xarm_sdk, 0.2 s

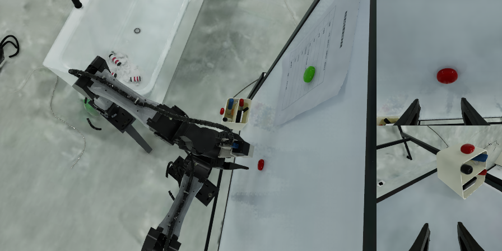R 189 -225 1042, 67 -9 -74, 71 35 61, 38. L 129 -308 1312, 43 -84 -33, -90 -44 -3, 55. Camera -48 -246 1976, 21 18 -96, 64 -77 0
right.set_servo_cartesian([188.6, -225.4, 1041.9, 140.4, 17.1, 102.3])
right.set_gripper_position(347)
left.set_servo_cartesian([129.4, -307.9, 1311.9, -174.0, -70.7, -69.3])
left.set_gripper_position(501)

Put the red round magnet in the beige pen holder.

right.set_servo_cartesian([188.7, -225.4, 1041.9, 140.4, 17.1, 102.3])
right.set_gripper_position(338)
left.set_servo_cartesian([120.8, -318.2, 1326.3, -178.8, -74.1, -64.3])
left.set_gripper_position(512)
